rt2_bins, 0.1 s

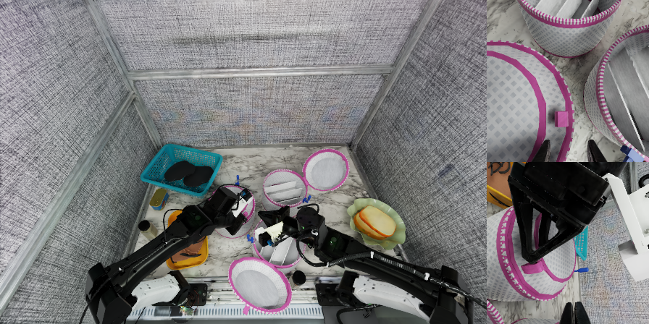R 213 -2 240, 53 80 -28, 47 0 88, 0. L 226 74 190, 41 -48 -78, -73 -68 4, 28. Camera -104 47 903, 64 2 -77, 0 -100 -2

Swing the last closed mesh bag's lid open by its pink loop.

0 128 128 128 128 129 129 255 127 128 128 128 128 128 178
